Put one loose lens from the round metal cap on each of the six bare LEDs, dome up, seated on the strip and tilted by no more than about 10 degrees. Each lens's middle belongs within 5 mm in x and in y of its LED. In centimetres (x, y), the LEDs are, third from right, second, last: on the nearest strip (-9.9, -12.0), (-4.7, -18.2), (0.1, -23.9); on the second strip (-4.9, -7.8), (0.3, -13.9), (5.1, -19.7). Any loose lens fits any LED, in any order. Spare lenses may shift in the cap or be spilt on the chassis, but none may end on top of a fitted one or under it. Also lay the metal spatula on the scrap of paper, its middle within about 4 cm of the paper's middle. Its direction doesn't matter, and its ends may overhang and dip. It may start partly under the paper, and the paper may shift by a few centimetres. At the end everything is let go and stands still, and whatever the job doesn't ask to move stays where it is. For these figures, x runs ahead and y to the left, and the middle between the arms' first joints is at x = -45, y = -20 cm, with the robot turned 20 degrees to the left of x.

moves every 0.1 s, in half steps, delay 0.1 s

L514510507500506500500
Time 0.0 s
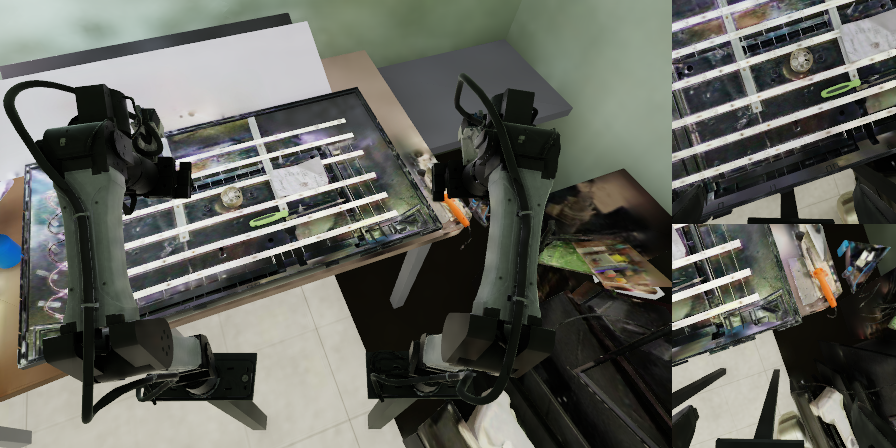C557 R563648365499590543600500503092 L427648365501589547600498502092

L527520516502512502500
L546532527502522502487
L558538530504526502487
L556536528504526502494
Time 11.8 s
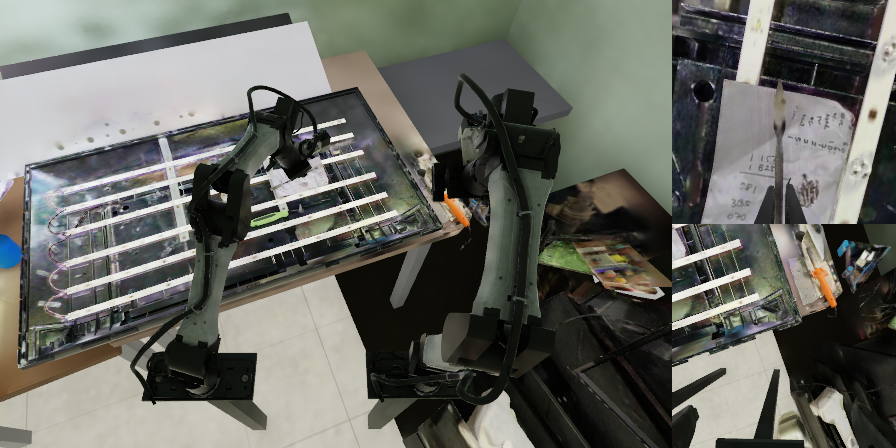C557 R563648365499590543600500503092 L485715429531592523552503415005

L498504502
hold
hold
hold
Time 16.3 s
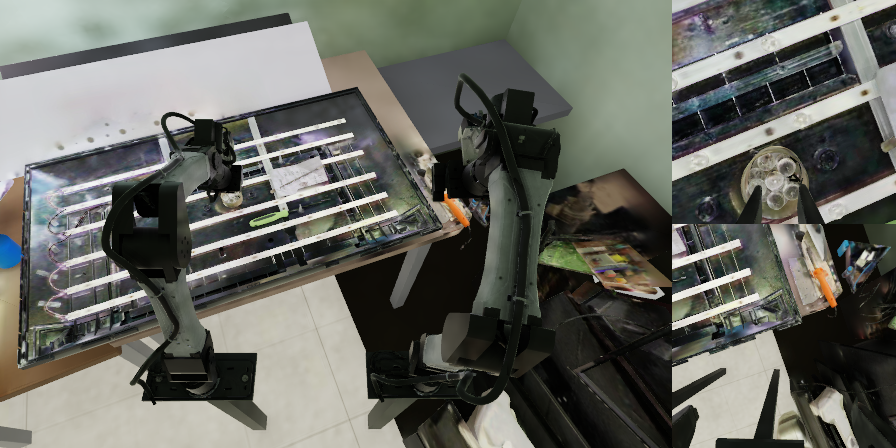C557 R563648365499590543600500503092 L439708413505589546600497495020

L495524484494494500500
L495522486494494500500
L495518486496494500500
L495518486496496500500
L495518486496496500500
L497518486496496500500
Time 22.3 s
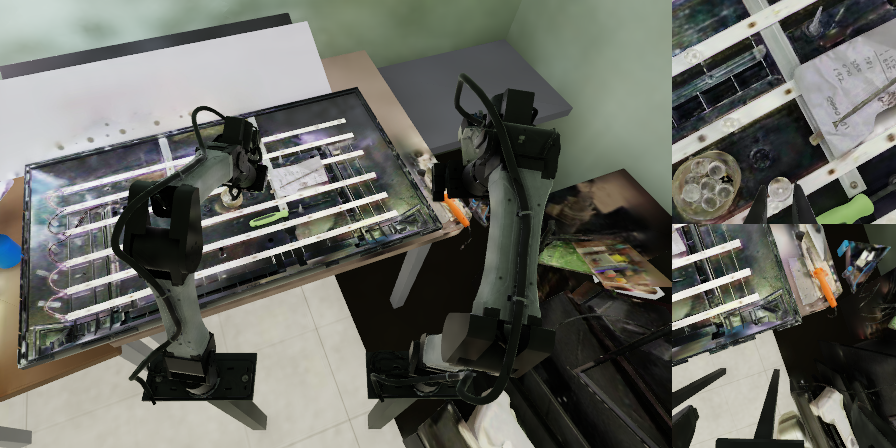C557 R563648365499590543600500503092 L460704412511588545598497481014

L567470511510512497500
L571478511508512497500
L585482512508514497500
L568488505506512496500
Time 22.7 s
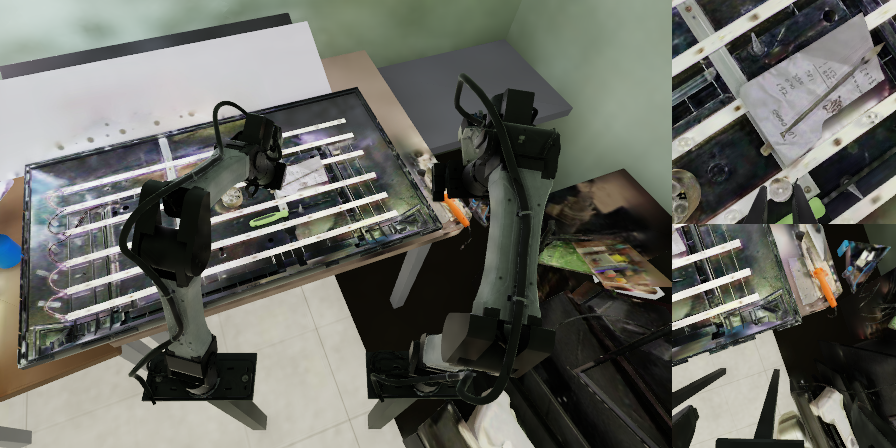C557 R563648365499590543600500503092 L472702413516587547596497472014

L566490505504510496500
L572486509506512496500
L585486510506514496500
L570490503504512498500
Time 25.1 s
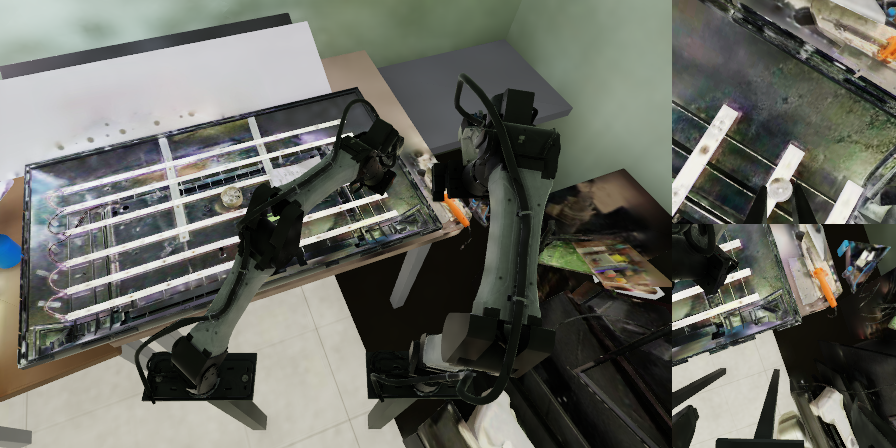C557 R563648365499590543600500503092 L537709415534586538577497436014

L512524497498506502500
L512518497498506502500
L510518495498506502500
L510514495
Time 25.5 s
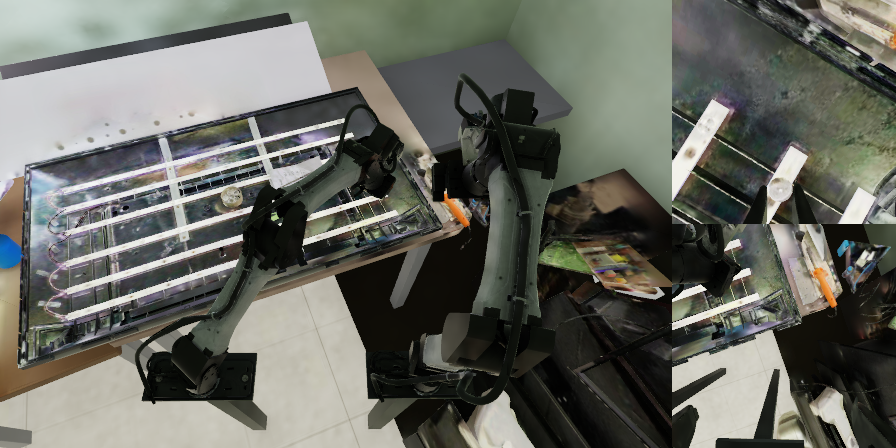C557 R563648365499590543600500503092 L537714415532588535577497436014

L510510497500506500500
L510512495
L510514495
L508514495498506500500
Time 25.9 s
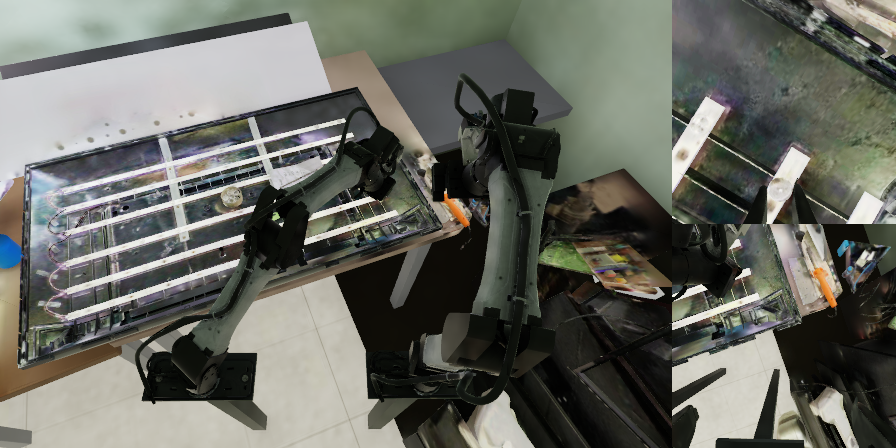C557 R563648365499590543600500503092 L537715415532588535577497436014

L507518492
L507520492498506502500
L509512493
L508510495
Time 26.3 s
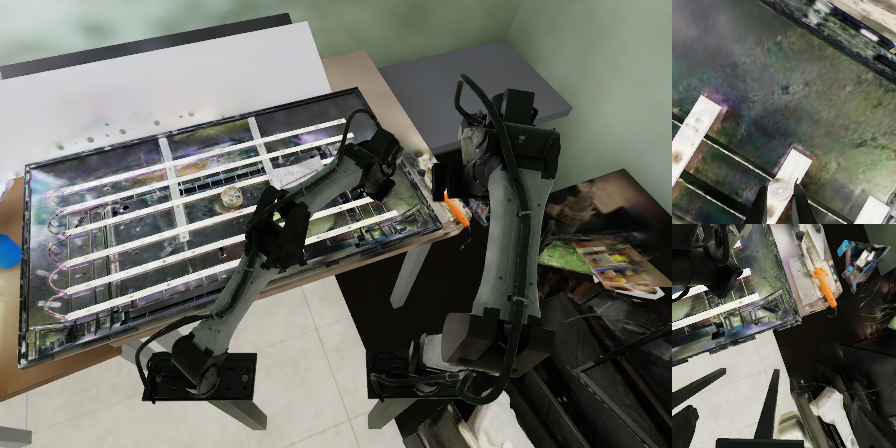C557 R563648365499590543600500503092 L537717415531589534577497436014

L508504495
L508498495
L510496495
L510496495
L508496495
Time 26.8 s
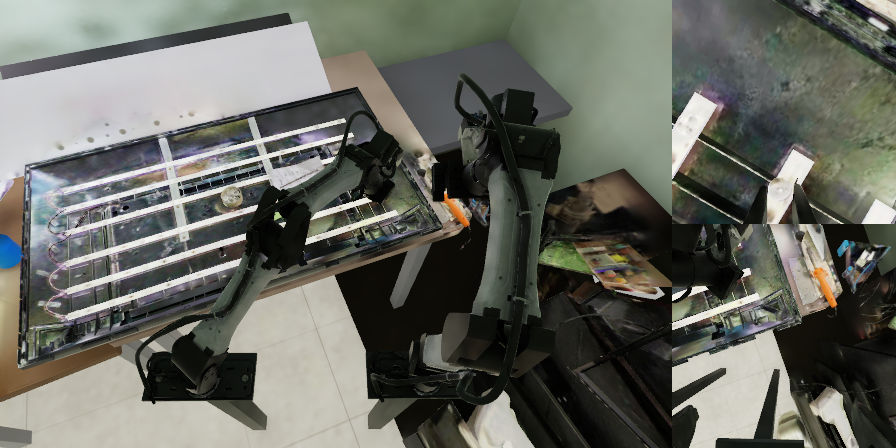C557 R563648365499590543600500503092 L537718414531589534577498436014

L508496497
L506498496
L506496498
L504498500
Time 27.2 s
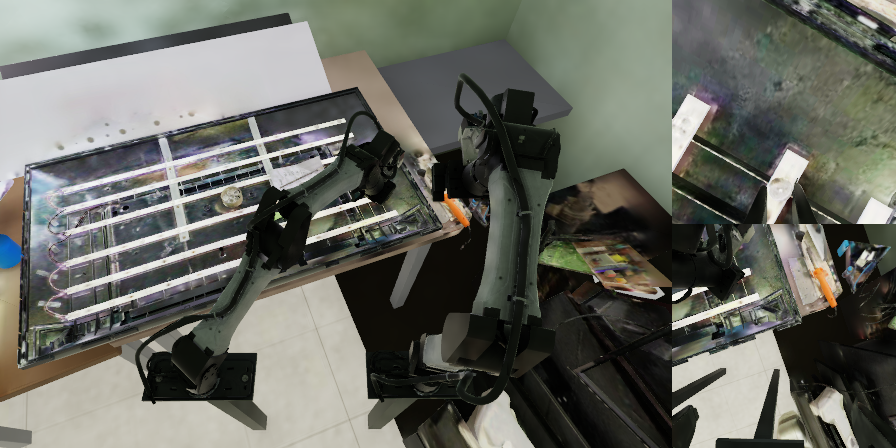C557 R563648365499590543600500503092 L537718414532589533575497434014

hold
hold
L500498502
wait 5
L498498502500498500514
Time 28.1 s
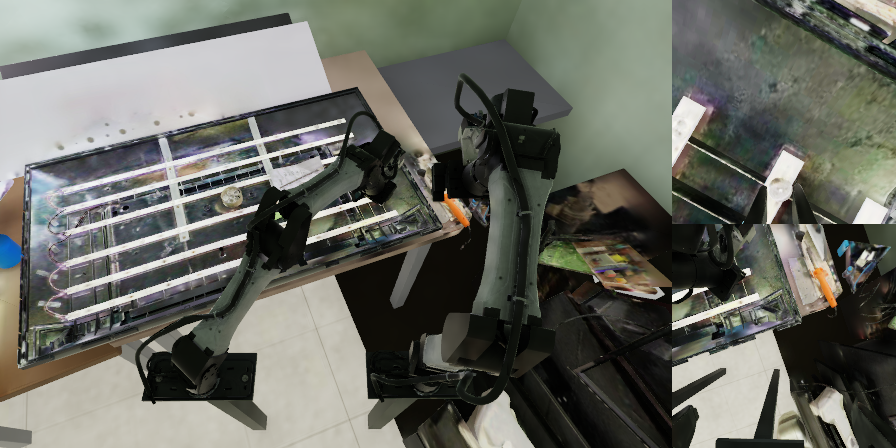C557 R563648365499590543600500503092 L538718414532589533575497434014

L498498502500498500514
L498498502500498500509
hold
hold
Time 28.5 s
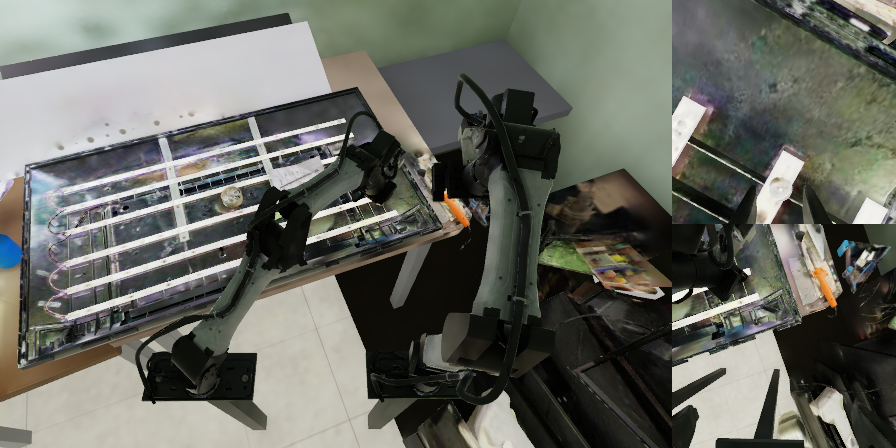C557 R563648365499590543600500503092 L538718414532589533575497434027

hold
L500490502
L500482504502498498500
L502474504504498496500
L500472502504500496500
L500458502506500494500
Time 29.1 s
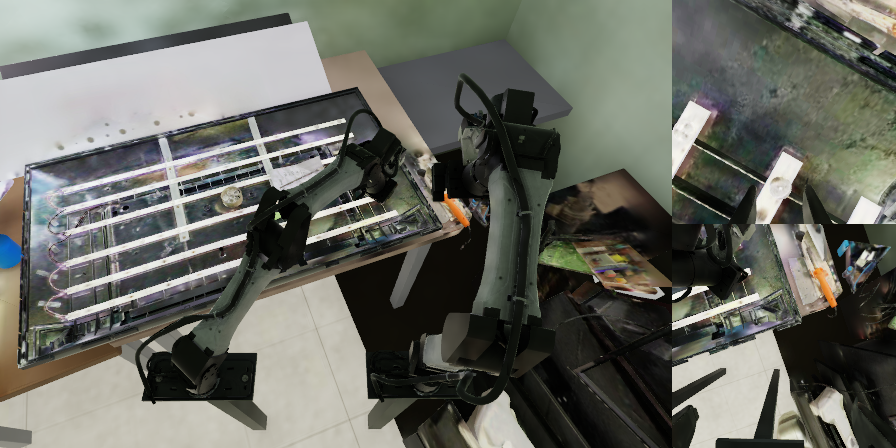C557 R563648365499590543600500503092 L538716414533588534575497434027

L500446502506500494500
L490426499506500496500
L482406499506502498500
L460400505508504499500
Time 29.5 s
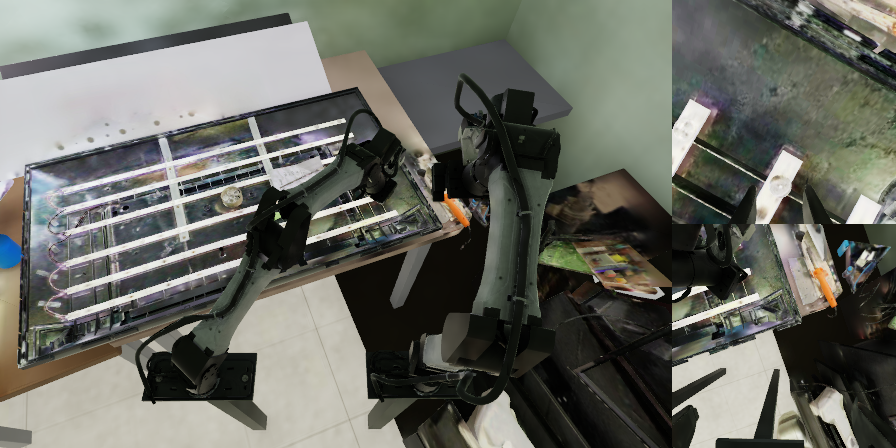C557 R563648365499590543600500503092 L537716413531590532575497434027

L439398514512506497500
L429414511510506499500
L415442510508506501500
L410468503504506502500
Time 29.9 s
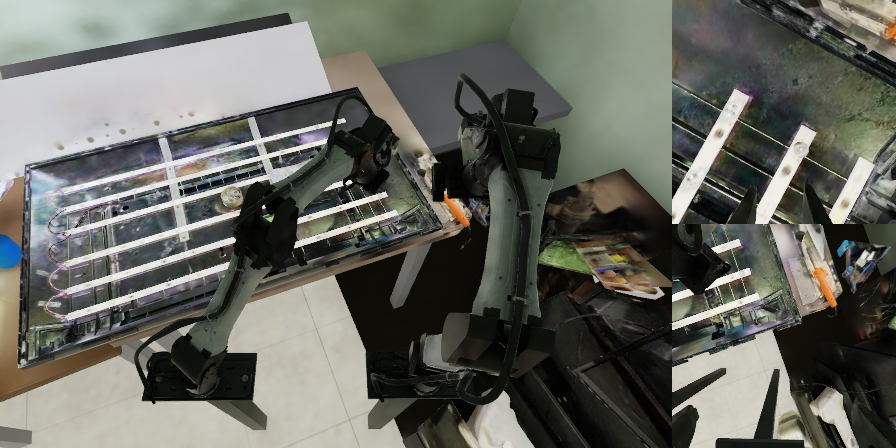C557 R563648365499590543600500503092 L529705415533587536575500433027

L406480493502508504500
L434478493502508502500
L434470495504510502500
L428468495504510500500
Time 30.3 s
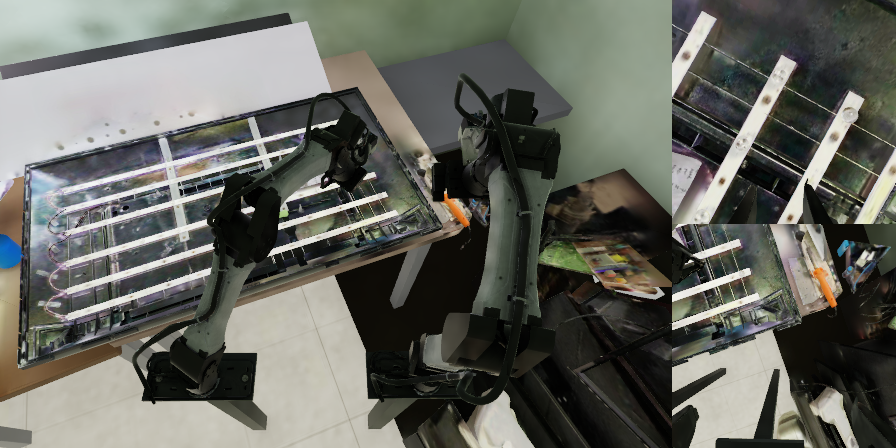C557 R563648365499590543600500503092 L516706416530589534574501433027

L414470492504510502500
L432468497504508500500
L432468497504508500511
L428472491504510500511
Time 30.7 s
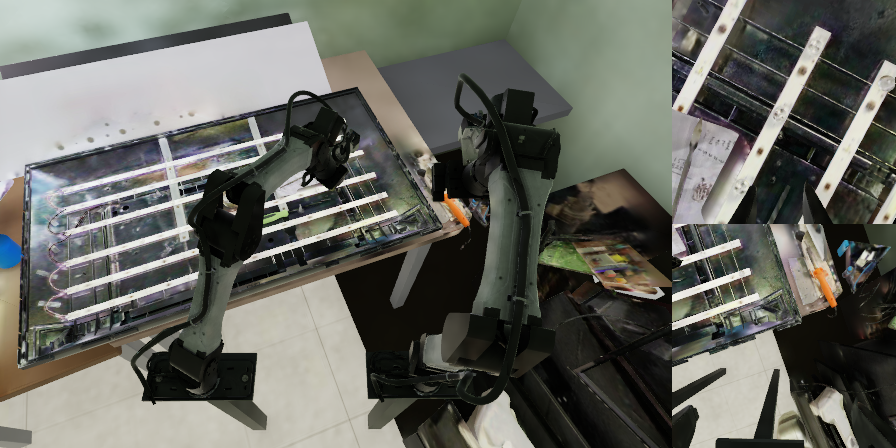C557 R563648365499590543600500503092 L505705416529590534573502432032

L417476488504512502505
L436474493504510500500
L434472495504510500500
L430476491504510502500
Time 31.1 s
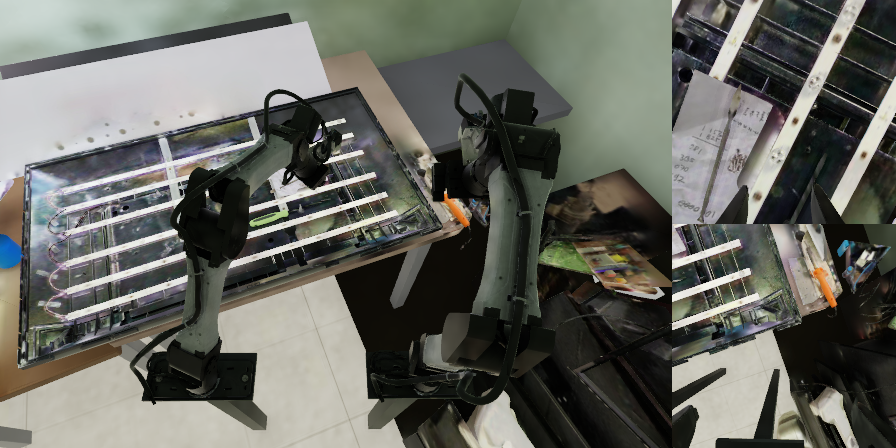C557 R563648365499590543600500503092 L493705417528590533572504430037

L419478486504512502500
L437476489504508502500
L434476491504510500500
L429478487504510502500
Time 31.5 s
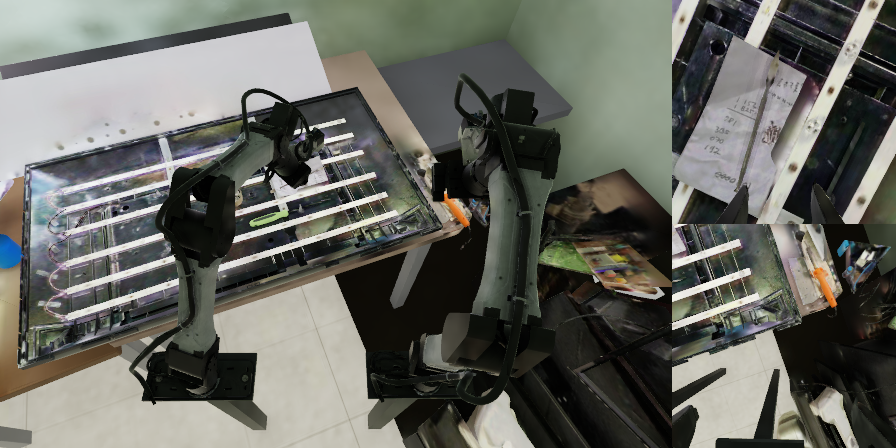C557 R563648365499590543600500503092 L482704417526591533570506429037

L419480484502512502500
L437478485502508502500
L437478485502510502500
L431482483502512502500
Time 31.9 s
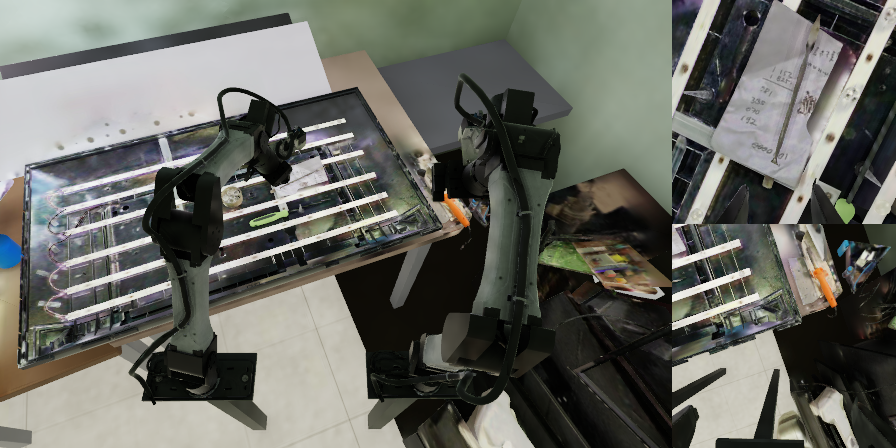C557 R563648365499590543600500503092 L470704418525591533569507428037

L421482480502512502500
L437482483502510500500
L437480483502510502500
L435482481502512502500
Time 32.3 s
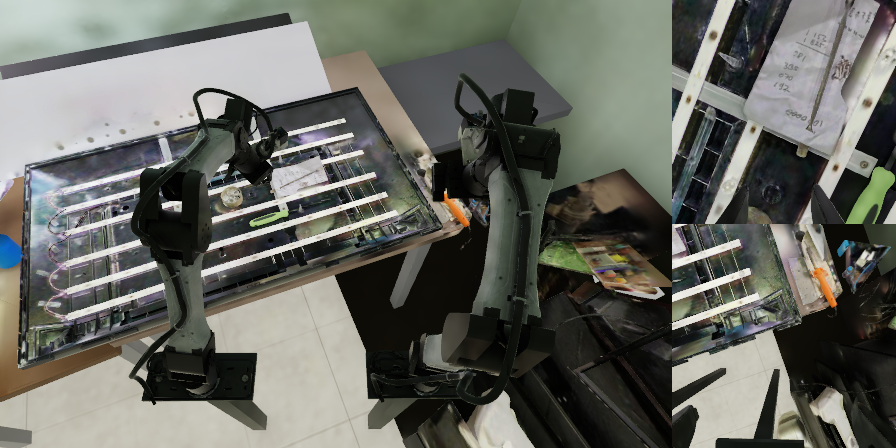C557 R563648365499590543600500503092 L458704418523592532568508427037

L425480482502512502500
L441478486504510500500
L439478487504510500500
L441480490504510500500
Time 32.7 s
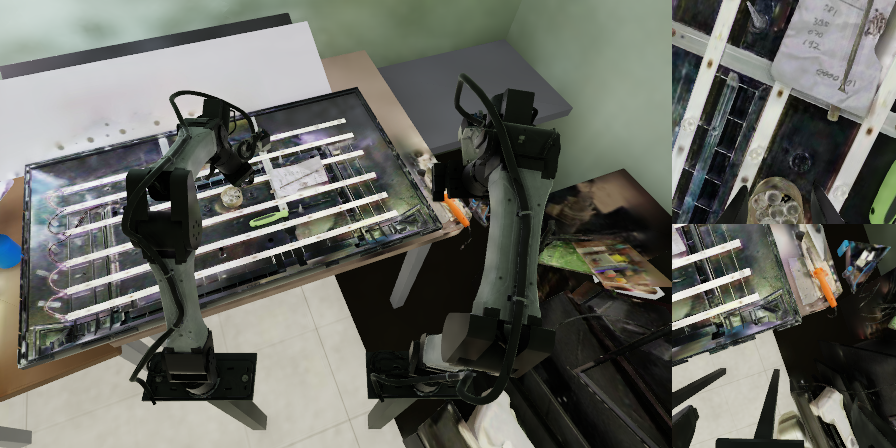C557 R563648365499590543600500503092 L447705417522593530566508425037

L443480490506512500500
L452478496506510500500
L466492494502510500500
L480500495500508498500
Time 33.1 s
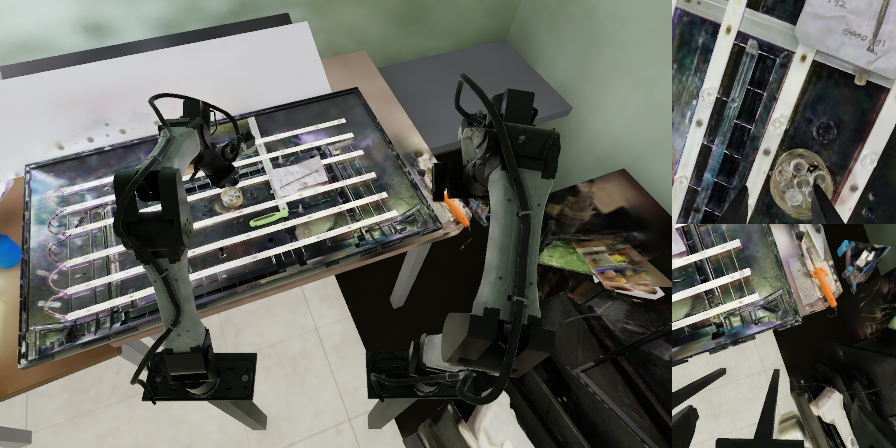C557 R563648365499590543600500503092 L439705416521593530564510424037

L484510495496506498500
L482516495494504496500
L488516495494504496500
L492520493494504496500
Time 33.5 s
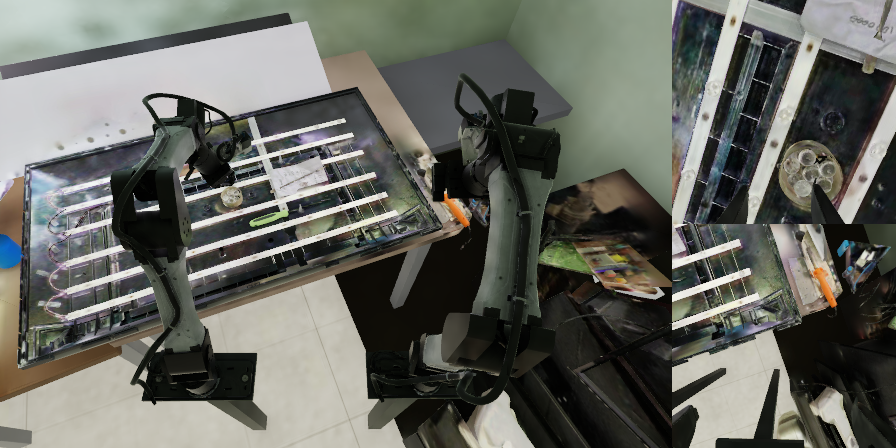C557 R563648365499590543600500503092 L436706416522593528563509423037

L498520494494504496500
L498522496494504496500
L498524494494504496500
L498524494492502495500
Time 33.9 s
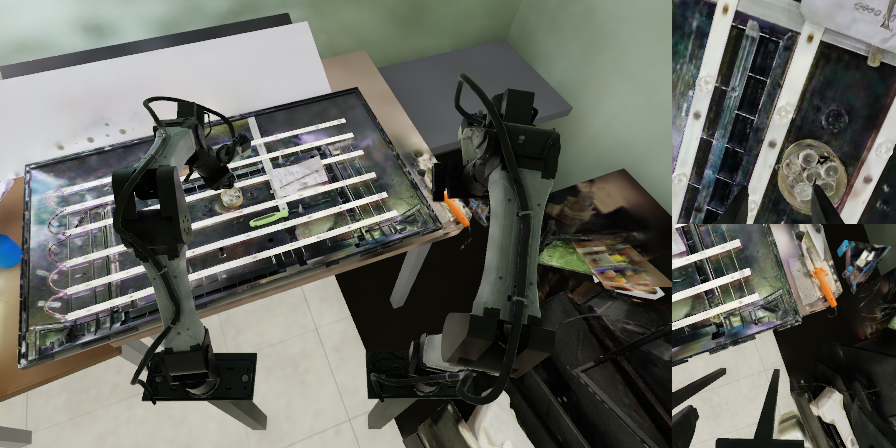C557 R563648365499590543600500503092 L436708416522594526562507422037

L498518494494502496500
L498512494496502496500
L498508494
L496506494
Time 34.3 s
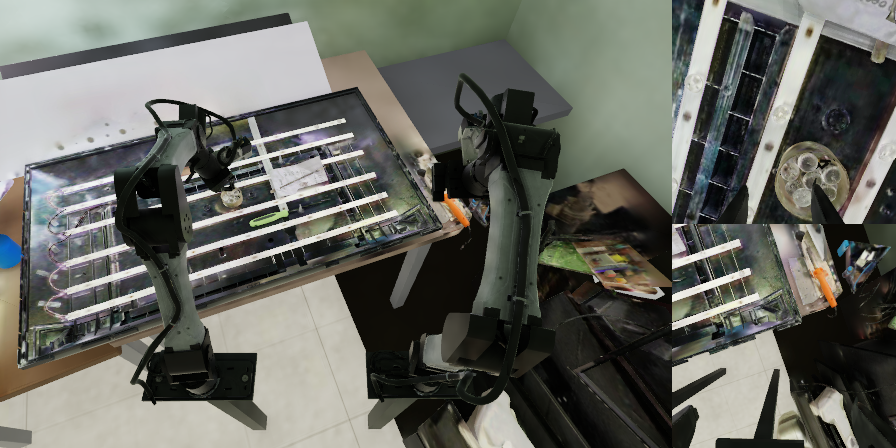C557 R563648365499590543600500503092 L436710416522594525562506422037

L498506494
L498506494
L498506496
L500506494
L500506496
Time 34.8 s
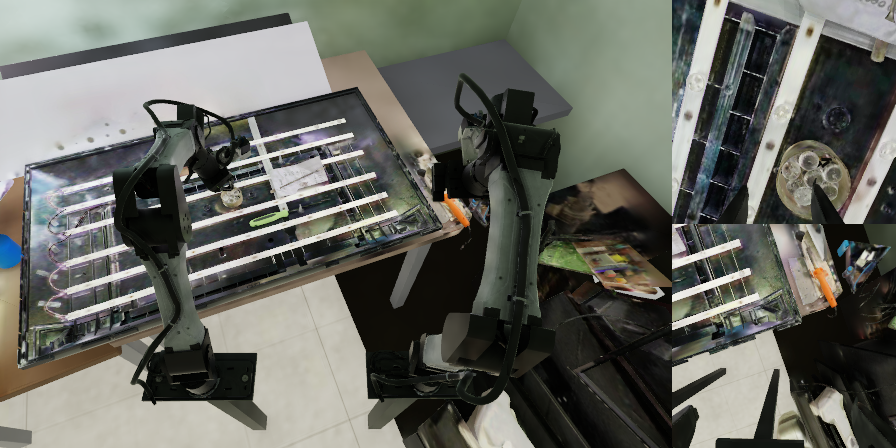C557 R563648365499590543600500503092 L436710416523594525562505422037

L500506496
L500506496
hold
hold
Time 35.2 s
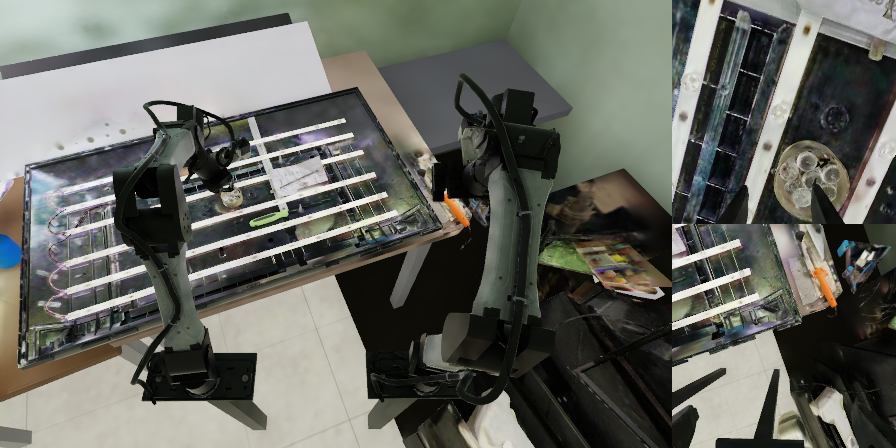C557 R563648365499590543600500503092 L436710415524594524562504421037

hold
L500508496500506502500
L500512496500514502500
L500518494500516504500
L502522494498516504500
L502520494498512502500
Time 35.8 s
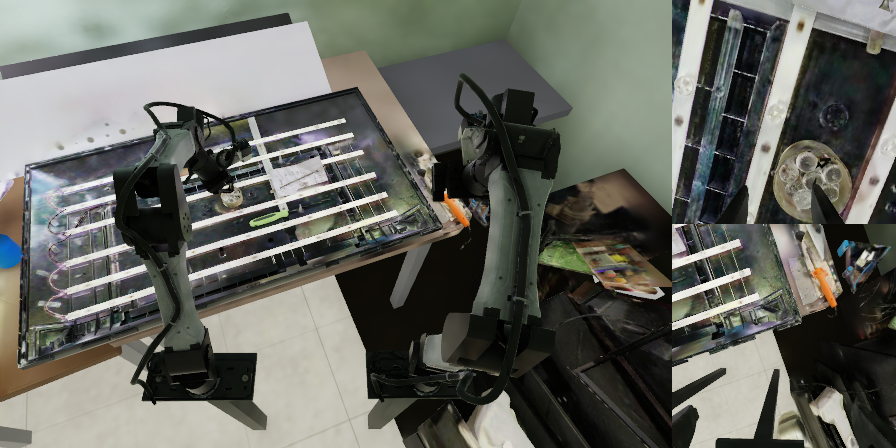C557 R563648365499590543600500503092 L436712415524594523557505418037

L502520494496508502500
L502516494
L502514496
L502508496
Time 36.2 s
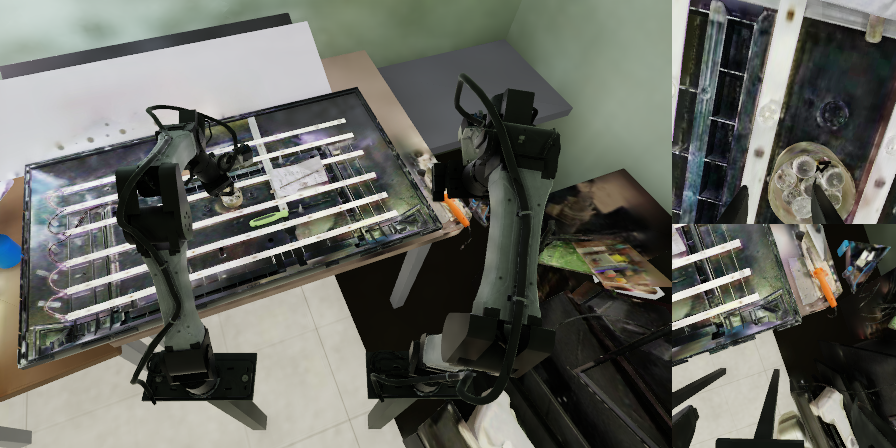C557 R563648365499590543600500503092 L436714415525595521554504416037

L502506496
L502506496
L502506498
L502506496
L500506496
L500506498
hold
